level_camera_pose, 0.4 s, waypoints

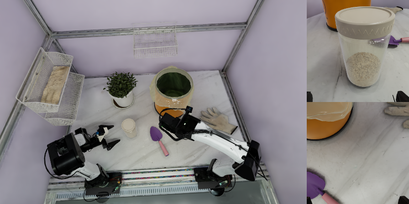R 135 799 310, 17 89 43, 92 1 -39, 95. L -249 908 320, 85 21 47, 48 3 -88, 95. Camera 983, -2 86 51, 100 2 0
R534700327517589543592501461095 L438727330585521547548503412095

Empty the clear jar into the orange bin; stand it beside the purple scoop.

R535699327519588542592498461095 L438725330586518547548499412095
